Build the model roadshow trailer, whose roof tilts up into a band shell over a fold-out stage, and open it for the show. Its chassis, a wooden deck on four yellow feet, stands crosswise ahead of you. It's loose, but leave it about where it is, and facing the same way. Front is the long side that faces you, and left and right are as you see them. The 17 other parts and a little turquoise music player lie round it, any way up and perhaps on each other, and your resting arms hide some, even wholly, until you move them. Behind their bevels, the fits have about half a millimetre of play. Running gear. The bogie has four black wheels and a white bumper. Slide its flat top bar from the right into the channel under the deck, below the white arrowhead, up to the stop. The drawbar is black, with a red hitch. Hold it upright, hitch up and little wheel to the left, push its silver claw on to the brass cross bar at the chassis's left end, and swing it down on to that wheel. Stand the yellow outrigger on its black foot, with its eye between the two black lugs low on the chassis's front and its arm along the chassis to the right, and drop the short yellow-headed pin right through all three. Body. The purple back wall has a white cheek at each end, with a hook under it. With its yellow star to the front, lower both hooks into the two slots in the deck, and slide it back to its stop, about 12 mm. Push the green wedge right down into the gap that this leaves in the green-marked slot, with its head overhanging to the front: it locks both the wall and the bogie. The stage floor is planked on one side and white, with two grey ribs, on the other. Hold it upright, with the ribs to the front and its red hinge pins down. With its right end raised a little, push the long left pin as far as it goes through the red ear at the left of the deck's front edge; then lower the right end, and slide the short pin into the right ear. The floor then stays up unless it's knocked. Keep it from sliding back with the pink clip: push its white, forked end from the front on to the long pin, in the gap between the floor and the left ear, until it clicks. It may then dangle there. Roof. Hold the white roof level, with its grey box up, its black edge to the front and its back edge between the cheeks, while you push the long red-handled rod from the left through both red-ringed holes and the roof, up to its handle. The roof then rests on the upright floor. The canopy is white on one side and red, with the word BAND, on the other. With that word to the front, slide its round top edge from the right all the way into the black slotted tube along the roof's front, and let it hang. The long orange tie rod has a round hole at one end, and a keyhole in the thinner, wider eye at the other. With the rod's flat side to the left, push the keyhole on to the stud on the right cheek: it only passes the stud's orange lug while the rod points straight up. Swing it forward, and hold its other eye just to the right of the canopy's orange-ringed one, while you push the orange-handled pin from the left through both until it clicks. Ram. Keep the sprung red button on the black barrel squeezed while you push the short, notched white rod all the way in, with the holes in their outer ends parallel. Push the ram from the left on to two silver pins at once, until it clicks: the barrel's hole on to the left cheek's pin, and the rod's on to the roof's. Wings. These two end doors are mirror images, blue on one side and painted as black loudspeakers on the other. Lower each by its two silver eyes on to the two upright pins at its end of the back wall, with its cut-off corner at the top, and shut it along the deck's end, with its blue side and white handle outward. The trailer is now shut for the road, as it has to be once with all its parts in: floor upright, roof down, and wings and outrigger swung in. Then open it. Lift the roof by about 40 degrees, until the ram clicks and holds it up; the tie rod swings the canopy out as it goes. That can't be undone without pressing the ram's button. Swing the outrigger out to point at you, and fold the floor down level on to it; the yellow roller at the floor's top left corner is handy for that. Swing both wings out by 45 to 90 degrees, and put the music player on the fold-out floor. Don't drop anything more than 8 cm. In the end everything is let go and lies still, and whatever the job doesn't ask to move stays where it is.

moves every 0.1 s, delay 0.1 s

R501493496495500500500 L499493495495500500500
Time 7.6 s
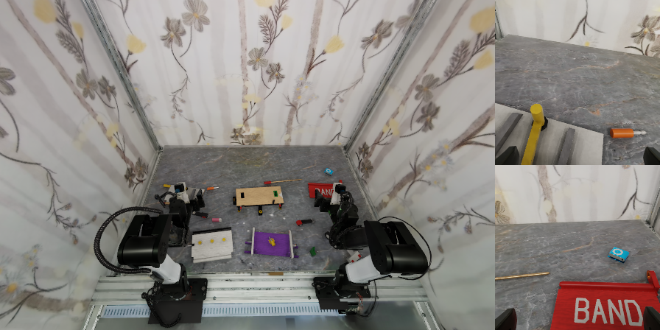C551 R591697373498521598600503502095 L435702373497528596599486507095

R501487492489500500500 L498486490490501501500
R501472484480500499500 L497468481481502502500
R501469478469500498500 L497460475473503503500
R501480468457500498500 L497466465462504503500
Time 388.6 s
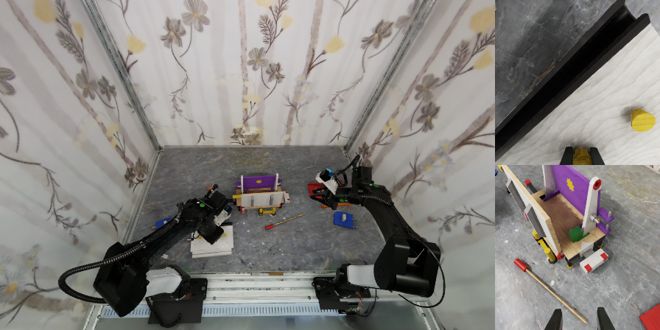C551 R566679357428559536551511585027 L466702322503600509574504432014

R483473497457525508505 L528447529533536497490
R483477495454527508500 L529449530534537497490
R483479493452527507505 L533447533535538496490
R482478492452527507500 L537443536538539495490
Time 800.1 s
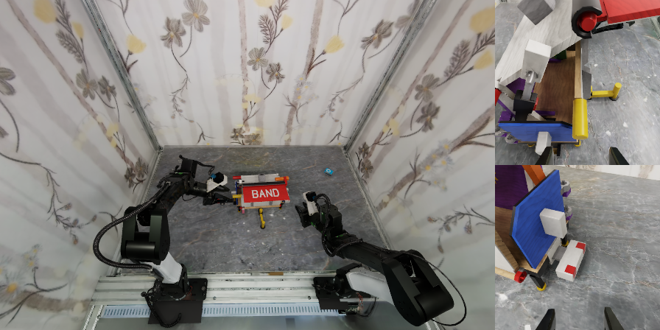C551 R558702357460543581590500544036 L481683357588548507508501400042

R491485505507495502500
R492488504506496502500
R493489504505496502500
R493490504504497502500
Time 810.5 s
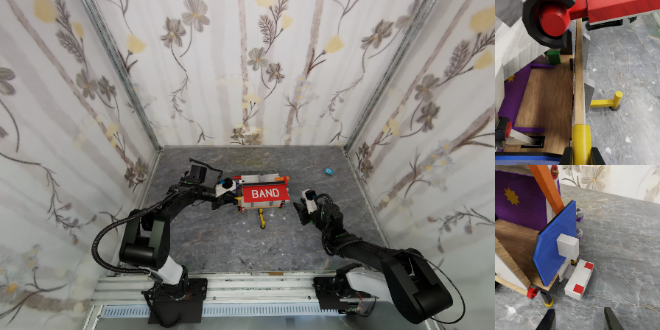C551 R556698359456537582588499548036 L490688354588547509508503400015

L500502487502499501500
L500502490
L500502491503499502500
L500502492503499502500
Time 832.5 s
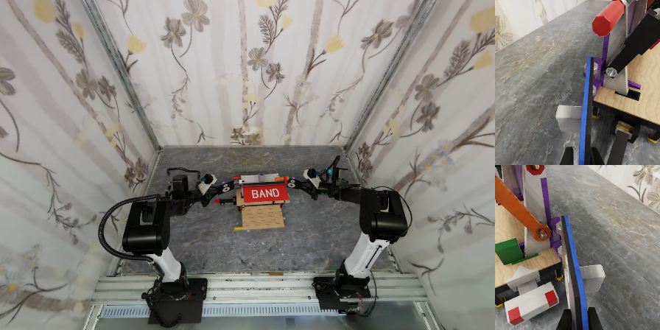C551 R560702383416539539539493592013 L469700375579537549551506414014

R499504490494490504500 L503509494494507498500
R498504489494491504500 L504508492494505498500
R497504486494493505500 L504508491494504498500
R496503485494495505500 L504507493494503498500
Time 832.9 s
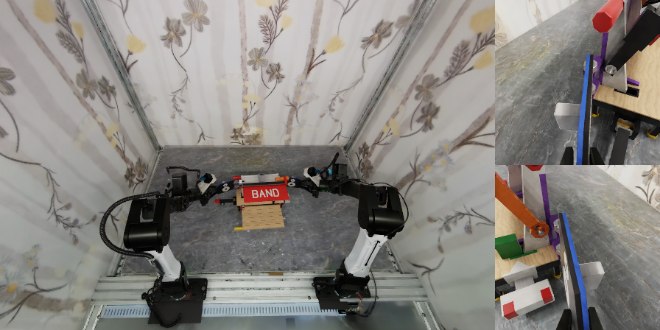C551 R561702385414539533533493594013 L468701375580538546548505412014

R496502486494496505500 L504506493495503498500
R497502488494497505500 L504506494495503498500
R497501488494497505500 L504505494495503498500
R497501489495497505500 L503505494495502498500
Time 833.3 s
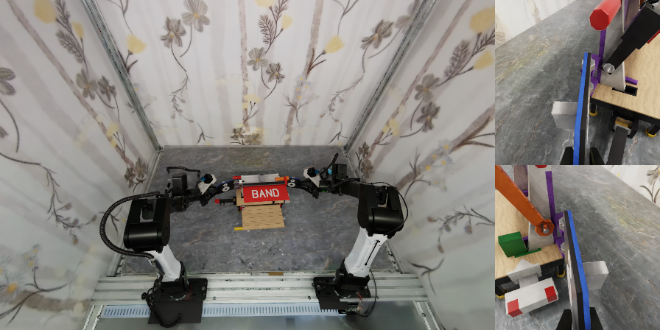C551 R560702384414540532532494594013 L468701375581538545547505412014

R497501489495497505500 L503505495495502498500
R497501490495497505500 L503505495495502498500
R497501490495498505500 L504505495495502498500
R497501490495498505500 L503505495495502498500
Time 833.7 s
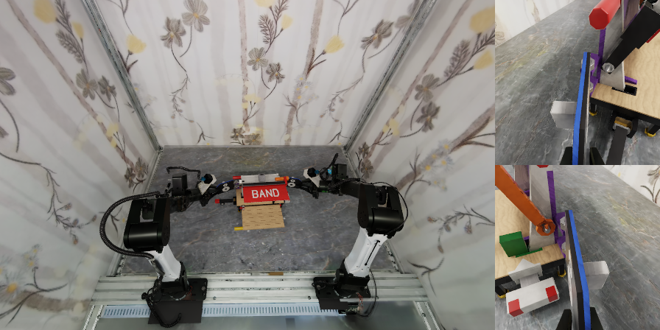C551 R560703384414540532532494595013 L468701375581538545547505412014

R497501490495498505500 L503505495495502498500
R497501490495498505500 L503505495495502498500
R497501490495498505500 L503505495495502498500
R497501490495498505500 L504505495495502498500
R497501490495498505500 L503504496496502498500
R497501490495498505500 L503503497497502498500
R498501490495498504500 L502502497498502498500
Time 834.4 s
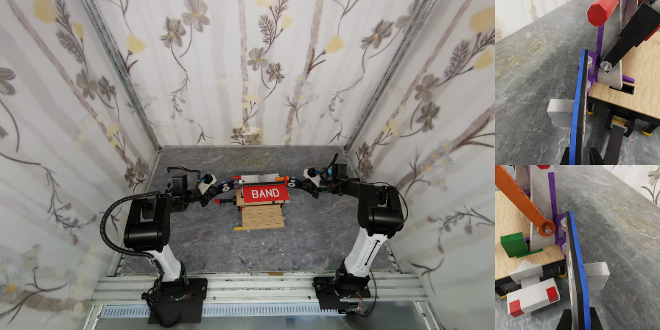C551 R560702384413539531532494595013 L469702375581538544547503412014

R498503491495498503500 L502502498
R499503493496499502500 L502502498
R499503495497499501500 L501502498
R499502496 L501502498
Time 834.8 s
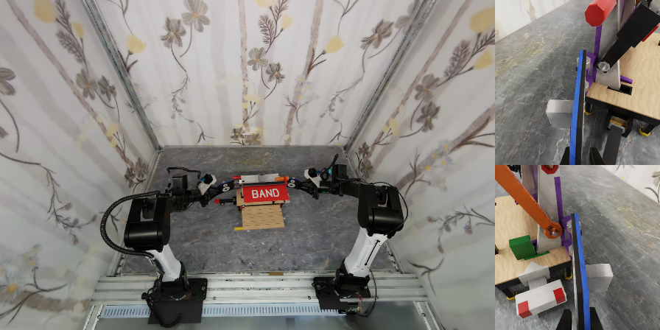C551 R560702382412537529531498595013 L469702374582538543546502411014

R499503496 L501502498
R499502497 L501502499
R500502497 L501502499
R499502497 L501502499
R500502497499500501511 L501502499498500499511
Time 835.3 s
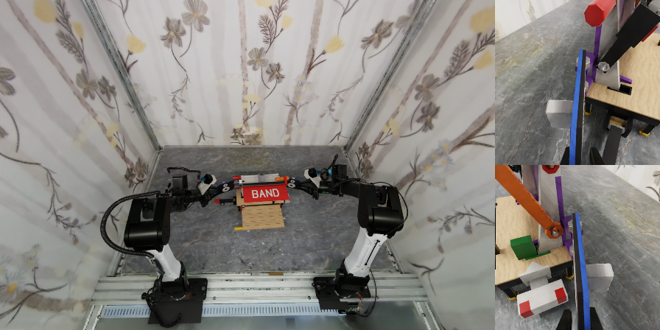C551 R560702382412537529531499595013 L469702374582538543546502411014

R500502497499500500511 L501502499498500499510
R499502497499499500518 L501502499498500499518
R499502497499499500512 L501502499499500500513
R500502498499500500506 L501501499499500500507
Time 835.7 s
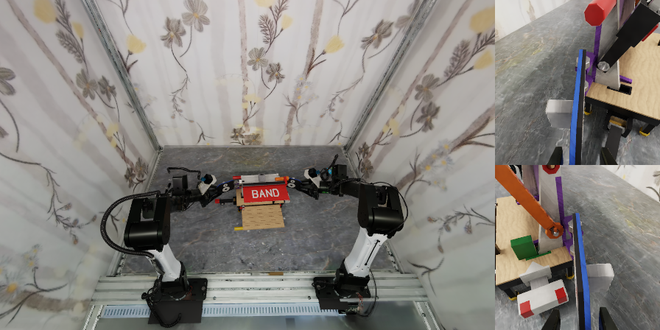C551 R560702382412537529531499595035 L469702374582538543546502411035

R500502498 L501502499
R500502498 L501502499
R500502498 L501501499
R500502498 L501502499
R500502498 L501502499
R500502498 L501502499
R500502498 L501502499
R500501498 L501502499
L501502499
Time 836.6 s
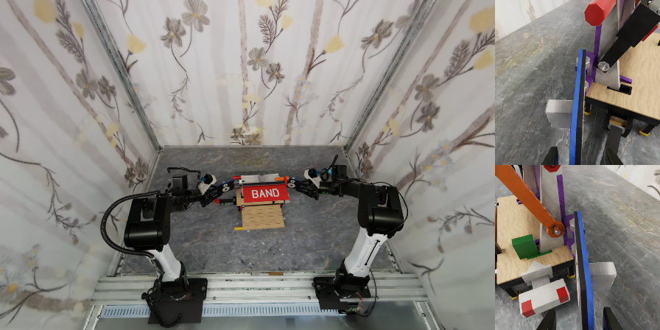C551 R560703381412537529531499595035 L469702374582538543546502411035

L501502499
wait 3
R504498498 L496500498
R509496497 L492498497
R518492494 L486495493
R524487492 L481490490
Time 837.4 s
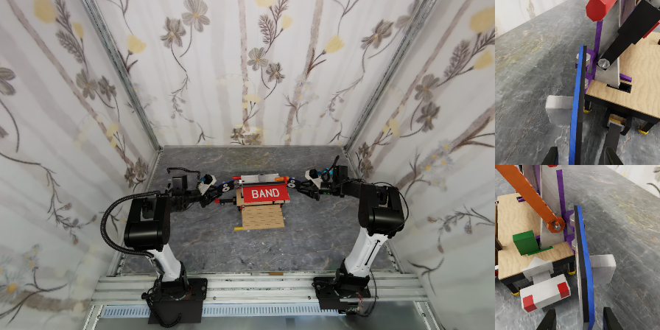C551 R562703381412538529532500595035 L468703374582539543547500412035

R530485501500513500509 L473477484
R533485509499526499509 L469465479504503500500
R530488516498538499509 L467456477505504500500
R531488530499545497500 L468456474503504499500
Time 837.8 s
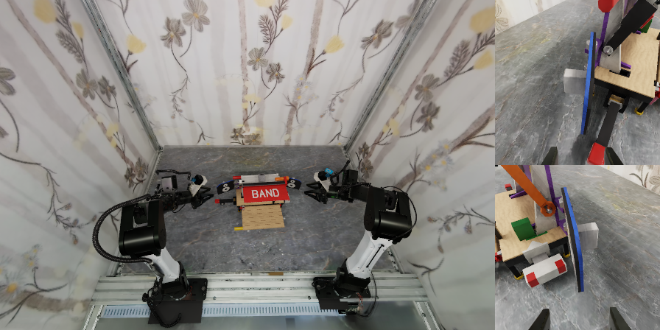C551 R571703377419540542548506587046 L456697371580540546550500413035

R535488543500550496506 L483471477501505499500
R539487548501554496500 L497484480499505498500
R539486548501555496505 L506493484499505498500
R542485545502557496500 L507492489501504498500
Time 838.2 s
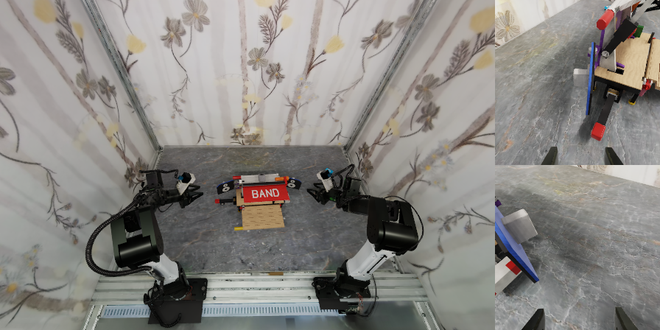C551 R578706383442547566578508562052 L450691367580540545549500413035

R545485544502559496505 L505490493503503498500
R547487541503560497500 L505490495503503499500
R549490539503560497506 L505490495503503499500
R551491539503561497500 L504490496503503499500
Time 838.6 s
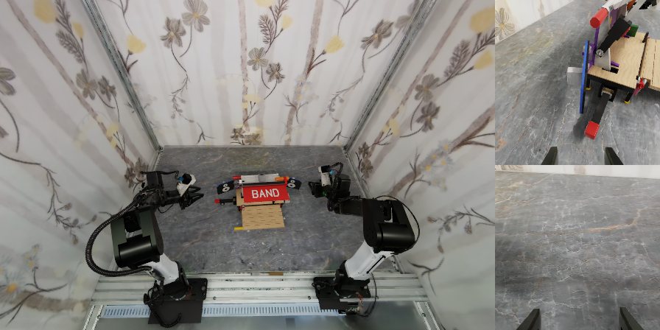C551 R586708394487555583599505512060 L450692366581540543548498412035

R553495539502561496507 L504490496503502499500
R552499534501561496505 L504489497504502499500
R552509529501554496508 L504489497504502499500
R551518523500547496506 L504489497504502499500
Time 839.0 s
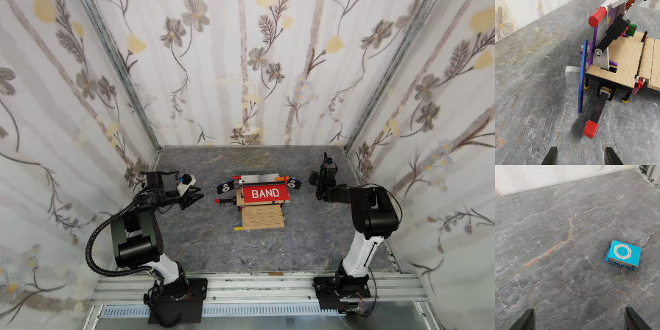C551 R595710407525556579595502468067 L450692365581540543548498412035

R541515513501533496500 L504489497504502499500
R529507508502521496500 L504489498504502499500
R521495503504514497500 L504489497504502499500
R515488505505510497500 L503490498503502499500
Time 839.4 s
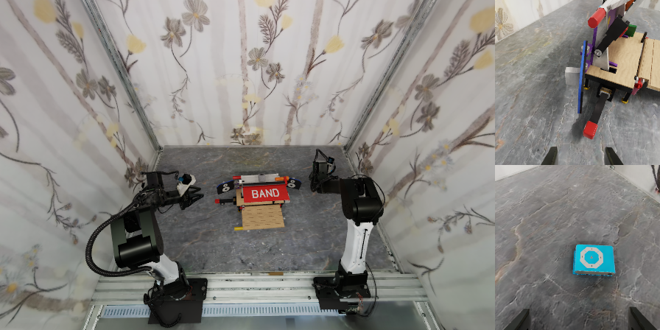C551 R603719411546559567583498444072 L450691365581540543548498412035

R511486506506508497500 L503492498503502499500
R508487506505507497500 L503493498503502499500
R508488505505506497500 L503493498502502499500
R507488505505506497500 L503493498
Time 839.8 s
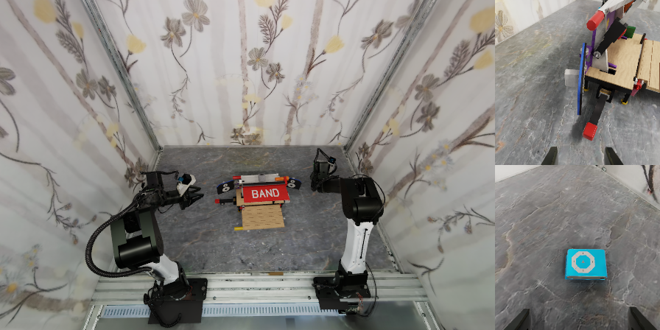C551 R605718411548559566581499442072 L451691365581540543547499412035

R507488506505506497500 L503493498
R507488506505506497500 L502493499
R507488506505506497500 L502493499
R507488506505506497500 L502493499
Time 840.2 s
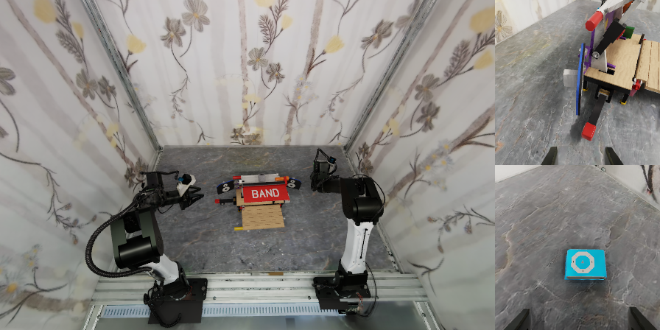C551 R605718411548558566581499442072 L451691365581539543547498412035

R507489506505505497500 L502494499
R506490504504505497500 L502494499
R504494502503503498500 L502494500
R503495502503502499500 L502494500
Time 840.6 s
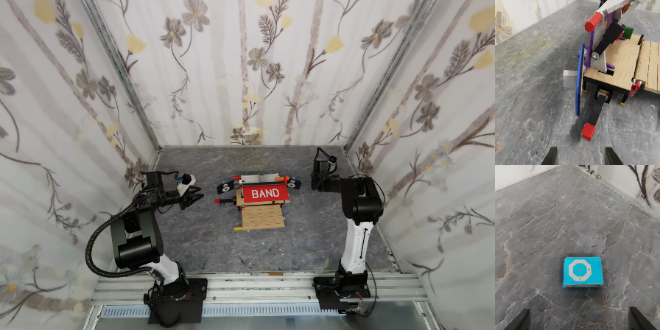C551 R606717412551556565579498439072 L451691365582539543547498412035

R502495503503502499500 L501494500
R502495503503502499500 L501494500
R502495503503502499500 L502494500
R502495503502502499500 L502494500
R502495503502502499500 L502494500
R501496503 L501494500
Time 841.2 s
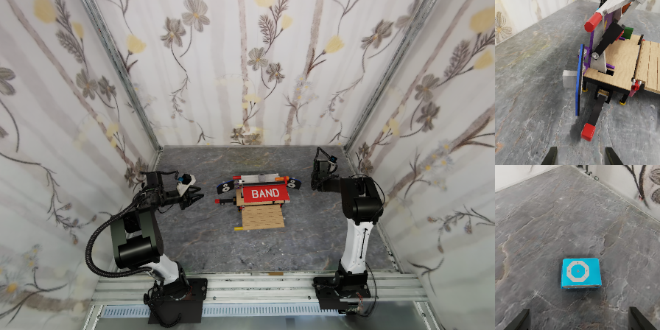C551 R606716412551556565579499439072 L451690365582539543547498412035

R501497501 L502494500
R501498501 L501495500
R501498501 L501495499
R501498501 L501495499
R501498501 L501495500
R504501505 L501495500
R507505509501499499500 L501495500
R511509512 L501495500
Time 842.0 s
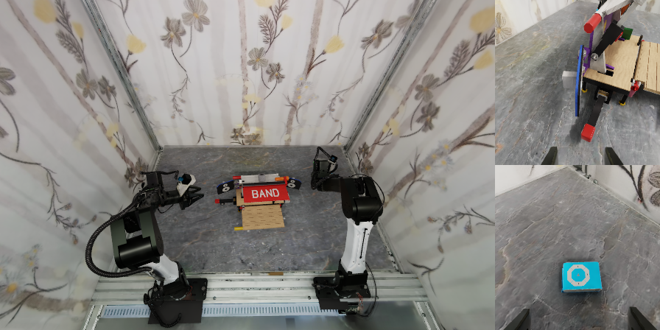C551 R607716413552555565578499438072 L451690365582539542547498412035

R513509512 L501495500
R510506513501497500500 L501496500
R505502512502496500500 L501497500
R502500512502495500500
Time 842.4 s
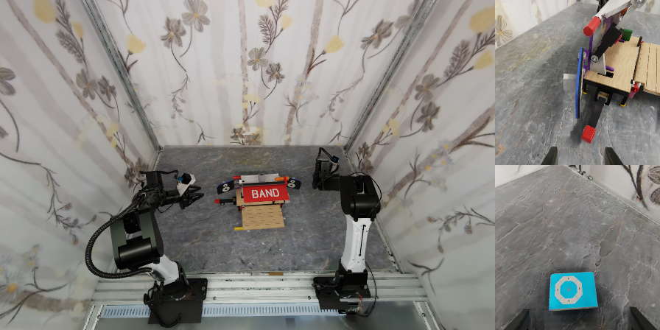C551 R611720415554555564577498437072 L451689365582538543546500411035

R501501511502495500500
R502502511501495500500
R503503510501496500500
R502501509501496500500
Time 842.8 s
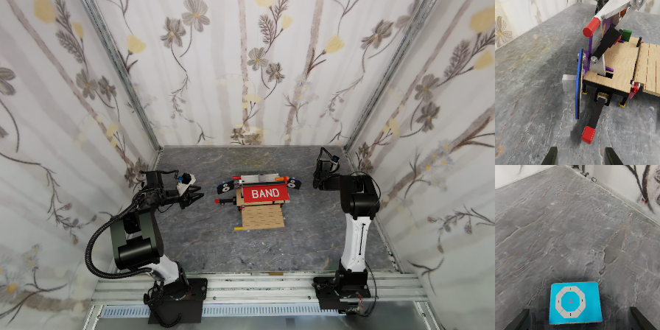C551 R612721417552555565578499438072 L451689365582538543546500411035

R501500509501496500500
R501500508501496500500
R500499508501497500500
R500499506501497500500
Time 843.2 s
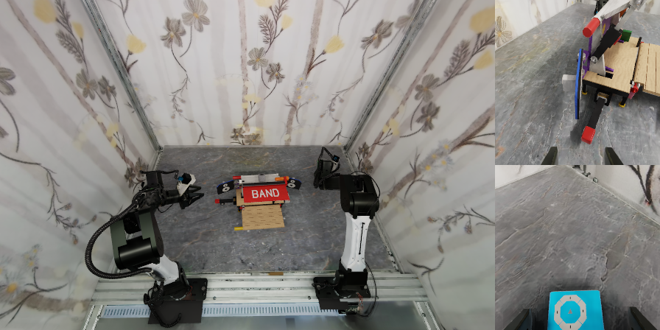C551 R613722419552555565579499438072 L451689365582538542546500411035

R499499505501497500500
R498499503501497500500
R499499503501497500500
R499500503501497500500
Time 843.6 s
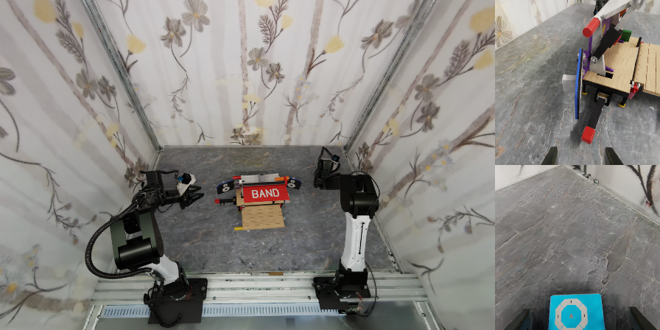C551 R614722419552555566579499438072 L451689365582538543546500411035

R499500503500497500500
R499501502
R499501502
R499501502
R499501502
R499501502
R499500502
R499501502
R499501502
R499501502
R499501502
R499501502
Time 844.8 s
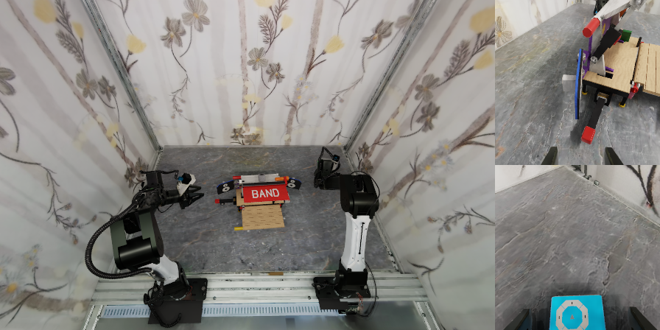C551 R614722419552554566579500439072 L451689365582538543546500411035

R499500502
R499500502
R499500502
R499500502
R499500502
hold
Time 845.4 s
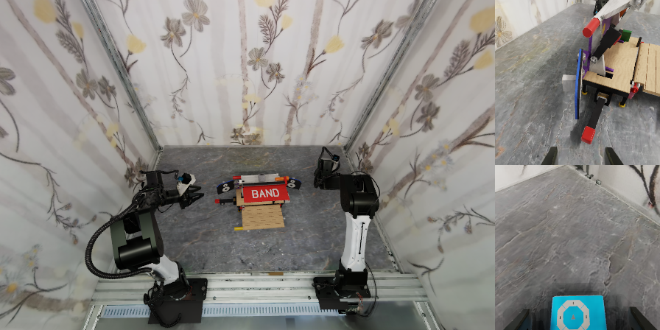C551 R613722420551555566580499440072 L451689365582538543546500411035

hold
R500500501501499500495
R500499501501500500495
R500500500501500500492
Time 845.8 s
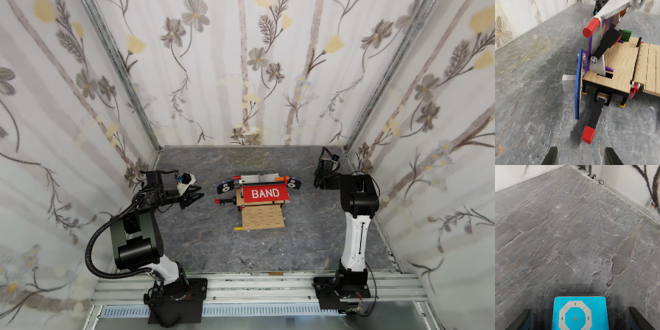C551 R613722420550555567580499441067 L451689365582538543546500411035

R500500499500500500492
R500501499500500500492
R500501499500500500492
R500501499500500500492
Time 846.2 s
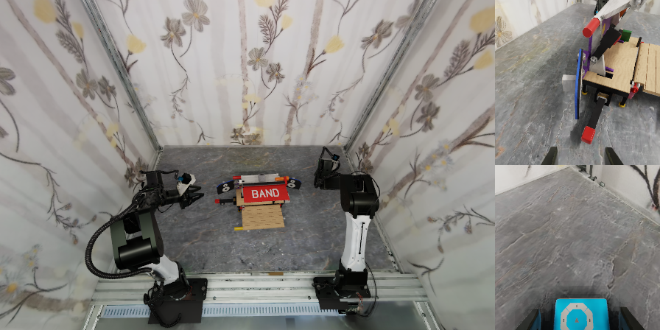C551 R613722420550554568581500441057 L451689365582538543546500411035

R500501499500500500492
R500502498499501500494
R500502498
R500502498
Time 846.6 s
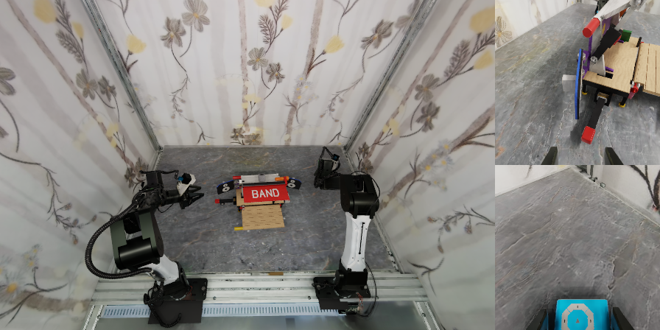C551 R613721420550554568581500441047 L451689365582538543546500411035

R500502498
R500501498
R500501498
R500501498
R500501498
R500501498
hold
R500501499500500500495
R501500499500500500495
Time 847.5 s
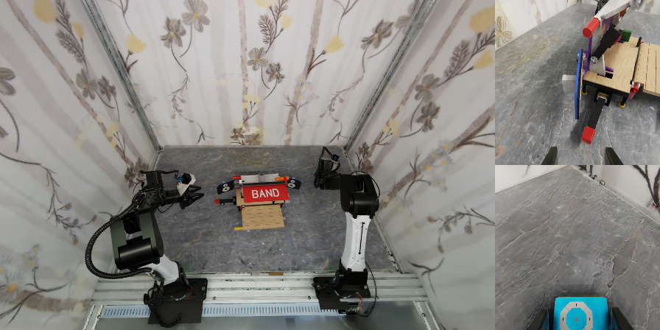C551 R613722420550555567581499441046 L451689365582538543546500411035

R501499500500500500492
R500499500500500500492
R500500500500500500492
R500499500500500500495
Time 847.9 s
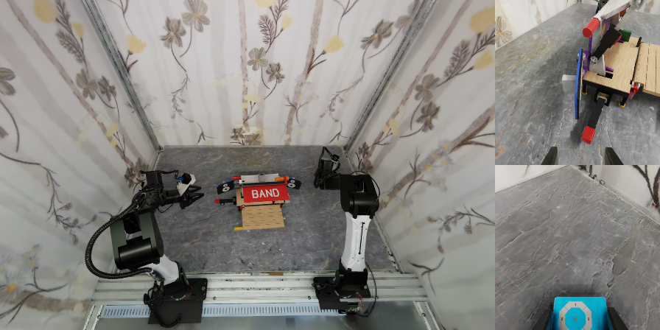C551 R613722420550555567581499441041 L451689365582538543546500411035

R500499500500500500495
R500500500500500500506
hold
R500496500
R500493500
R500482500
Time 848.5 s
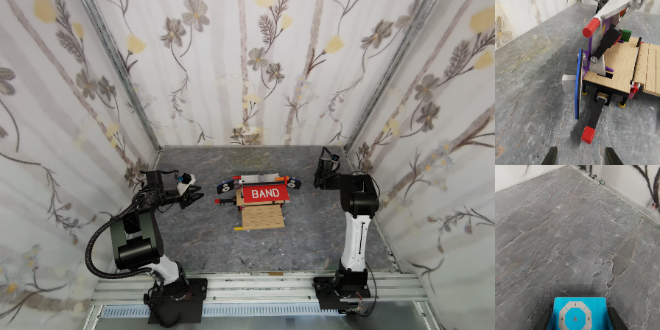C551 R613722420550555567581499441041 L451689365582538543546500411035

R500470499
R500463499
R500456500
R500460503504500500500
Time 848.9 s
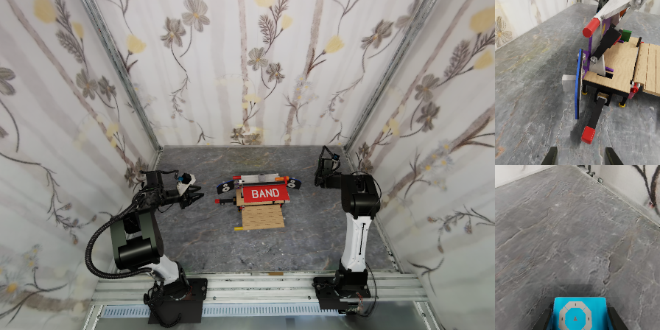C551 R613720419550557565581497441041 L451689365582538543546500411035

R500468503505500500500
R500478501504500500500
R500482500503500500500
R501482501503500500500
